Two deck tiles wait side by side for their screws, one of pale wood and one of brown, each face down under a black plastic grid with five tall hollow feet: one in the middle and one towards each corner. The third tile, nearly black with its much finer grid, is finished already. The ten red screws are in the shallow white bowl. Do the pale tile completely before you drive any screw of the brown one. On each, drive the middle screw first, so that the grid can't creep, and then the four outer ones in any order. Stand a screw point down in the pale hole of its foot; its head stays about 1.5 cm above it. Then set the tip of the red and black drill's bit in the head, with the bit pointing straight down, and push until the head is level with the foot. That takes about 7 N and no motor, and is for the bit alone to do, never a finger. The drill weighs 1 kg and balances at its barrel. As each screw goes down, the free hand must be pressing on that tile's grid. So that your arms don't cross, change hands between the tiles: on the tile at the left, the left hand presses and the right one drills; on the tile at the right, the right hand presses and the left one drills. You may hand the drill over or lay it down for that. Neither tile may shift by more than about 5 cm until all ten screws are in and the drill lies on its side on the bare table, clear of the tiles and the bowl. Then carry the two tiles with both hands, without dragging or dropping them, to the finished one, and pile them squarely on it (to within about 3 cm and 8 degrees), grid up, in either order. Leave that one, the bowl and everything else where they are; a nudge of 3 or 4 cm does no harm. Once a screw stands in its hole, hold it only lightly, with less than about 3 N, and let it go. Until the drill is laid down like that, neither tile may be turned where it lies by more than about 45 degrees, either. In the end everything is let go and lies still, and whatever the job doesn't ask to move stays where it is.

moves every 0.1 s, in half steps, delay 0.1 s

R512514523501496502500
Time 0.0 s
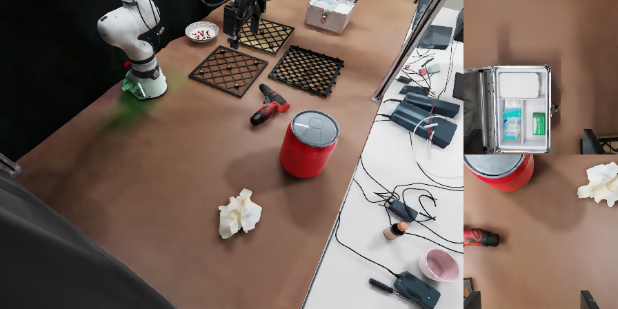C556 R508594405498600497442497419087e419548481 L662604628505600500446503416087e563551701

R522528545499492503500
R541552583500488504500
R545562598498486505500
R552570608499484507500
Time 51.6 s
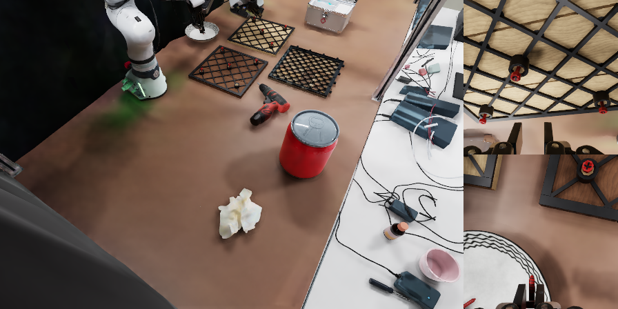C556 R460692588514599510476513404011e409547510 L537684623541577548422502563021e531554682

R521492419502476514490 L419502569482464514500
R521492408501474517490 L408500545480466513500
R523490403500474520490 L405502529479468512500
R526490397500472524490 L397506508478468510500
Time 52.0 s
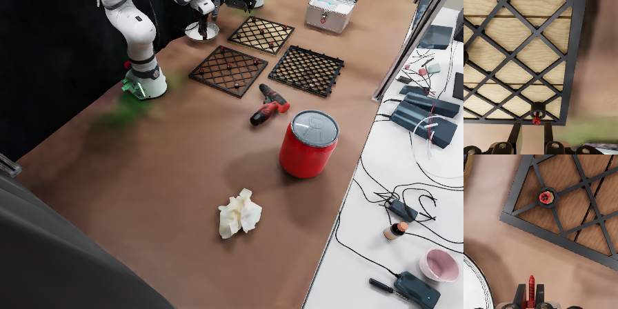C556 R465690569500599512492512401011e405545502 L519684633522587544409502541021e532549693

R530490395498470525490 L394508503478470510500
R537492392495470528490 L395506496474470509500
R543492394491470530490 L396504498472470506500
R551494397488470532490 L396504498469472505500
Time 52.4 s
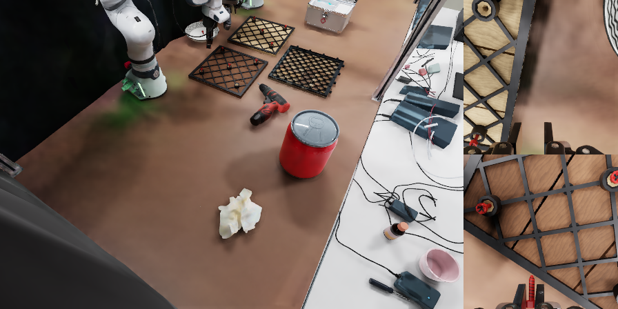C556 R471689546479598506512509401011e409546498 L498685632509595531402503520021e530548699

R559496400486470532490 L395506496469472505500
R565498404482468534490 L395506496469470503500
R568498407481470537490 L400506496468470501500
R574498410479470536490 L403508493467472499500
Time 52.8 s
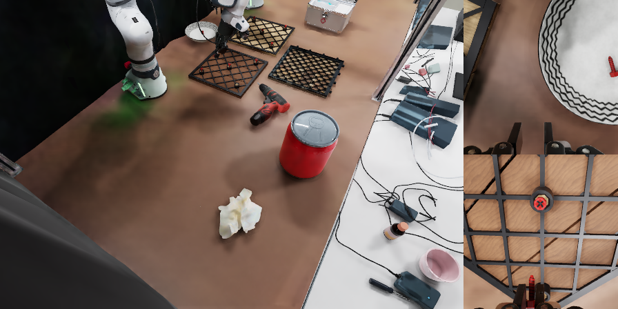C556 R483688525457590488532503405011e425550505 L476685631503599510400503498021e528547703

R576498410479470536490 L407514493467472499500
R577500411477468536490 L423526490469474498500
R577504411478468538490 L432532489471476498500
R570524421475470537490e610596532 L447536488472478497500
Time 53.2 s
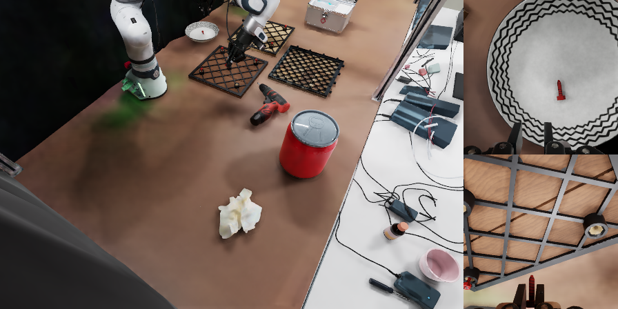C556 R498689506441572463553500415011e447564514 L459689630504599488402501479021e523549699

R563538431474470535490e602608529 L455540487477482497500
R537542464482480523490 L476538491483488497500
R518538492489488514490 L491534491490492498500
R501512506497496503490 L501516493496496500500
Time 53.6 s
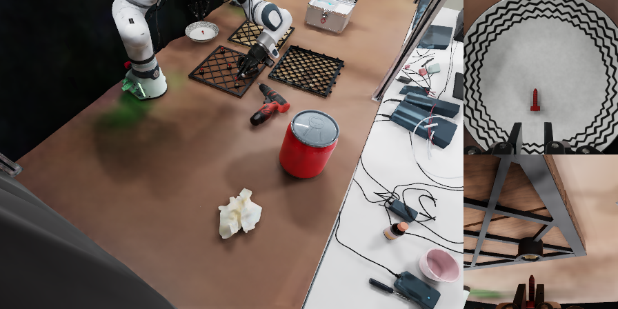C556 R506698497437555446565500424011e462579519 L454697629508597477405500469021e519552692

L500504496
hold
hold
hold
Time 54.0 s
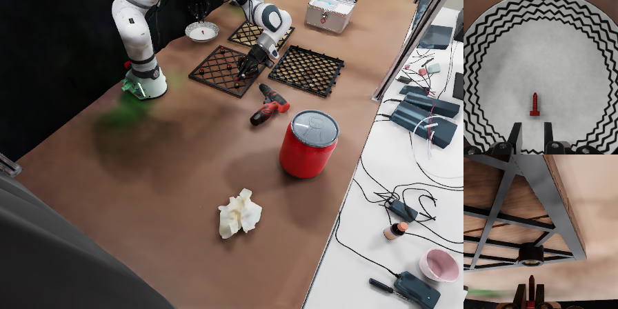C556 R506698497437554445566500424011e463581520 L454698628508597476405500469021e518553691

hold
hold
hold
hold
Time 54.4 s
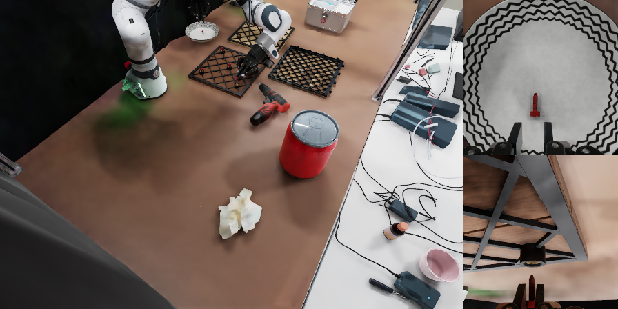C556 R506698497437554445566500425011e463581520 L454698628508597476405500469021e518553690

R502506499 L501510497
R502512499 L503520492
R502518499 L506538484
R502518499 L506550478498502501500
R503512501 L505550481
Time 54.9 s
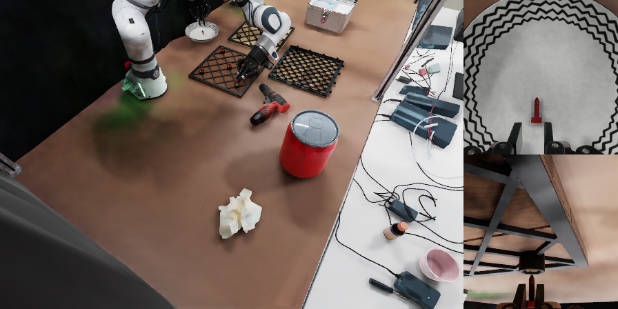C556 R506701497437555445566500425011e464582521 L455704626508597476405500469021e516555686

R501508502 L502544486
R501504502 L500526489
L499516492
R502500499500500500514 L498508496
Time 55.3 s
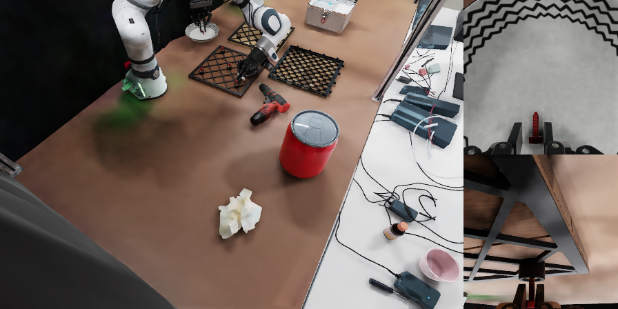C556 R506702497437555445566500424011e464583521 L456710624507597476405500470021e514558681

R502500499500500500510 L499504498
R500500500500500500510 L497502499500500500478
L499502498500500500478
R502472499504494498500 L499502498500500500481
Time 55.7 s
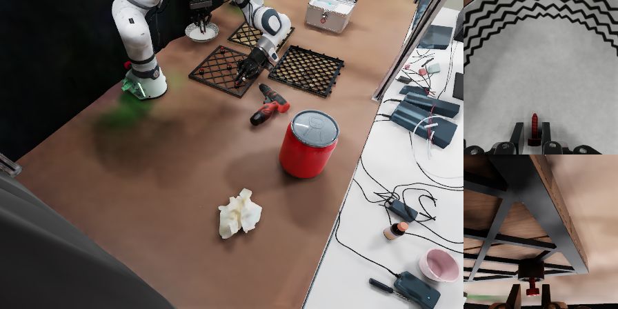C556 R506702497437555445566500424021e463581520 L456710624507597475405499470011e514559680

R504444498507490495500 L500502500500500500489
R524420485521472484500 L500474500500498500489
R542418471534456478500 L502446499502498499489
R552448455540450476540 L535412491510490502490
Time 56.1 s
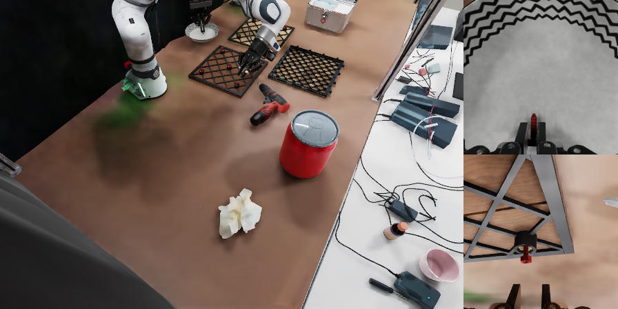C556 R513688495453568443579503439021e454570515 L455706623507597476405499469011e516557684

R556476449540450478540 L570400485518482507490
R566500451541450480540 L610436471532476514490
R566496451542450481540 L622470468541474519490
R567488453546450486540 L615494469552476528490
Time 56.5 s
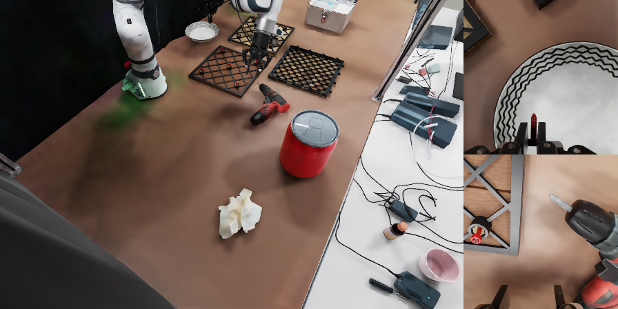C556 R526684485484588456596504472051e441557504 L475693618502600496412500452011e526551692

R566490456546450491536 L605488467555478535490
R567494458548450499527 L590482471555480541490
R563494465545454502518 L581486471553482542490
R546496480530470504509 L540494482531490526490
